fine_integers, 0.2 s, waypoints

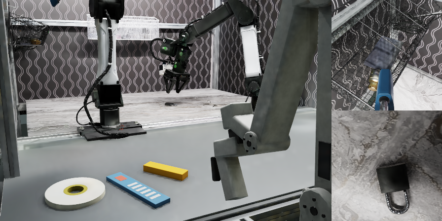R 285 -61 75, 23 16 -96, 32 -95 -8, 59. L 373 388 461, 78 47 -42, 52 -85 1, 5. Camera -944 541 271, 89 -41 -21, -42 -91 0
28492,-6072,7509,-29557,-4630,-3866,5866,37302,38843,46126,-23430,-6653,-14998,480

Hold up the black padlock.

27850,-6878,6233,-30171,-6279,-3658,5834,36870,39127,45940,-23460,-6778,-14604,0
